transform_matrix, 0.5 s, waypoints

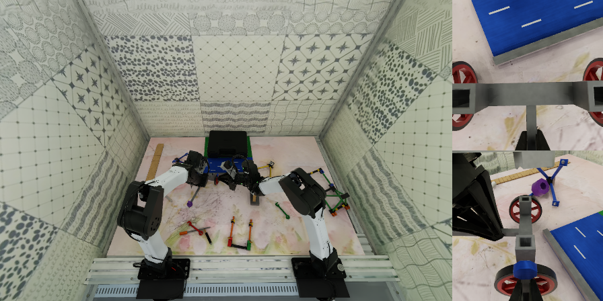R 387 88 73, 27 90 -33, 94 -32 -13, 6. L 373 180 63, 33 -20 -92, -31 -94 10, 8. Camera -99 53 877, 64 0 -77, -1 -100 -1
right matrix: 0.223 0.938 0.265 0.387 0.278 -0.322 0.905 0.088 0.934 -0.128 -0.333 0.073; gripper: 0.006
left matrix: 0.891 -0.314 0.328 0.373 -0.258 -0.945 -0.202 0.180 0.373 0.095 -0.923 0.063; gripper: 0.008

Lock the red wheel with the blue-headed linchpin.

right matrix: 0.226 0.937 0.267 0.388 0.281 -0.326 0.903 0.088 0.933 -0.129 -0.337 0.072; gripper: 0.021
left matrix: 0.889 -0.316 0.331 0.374 -0.258 -0.944 -0.207 0.179 0.378 0.099 -0.921 0.065; gripper: 0.000
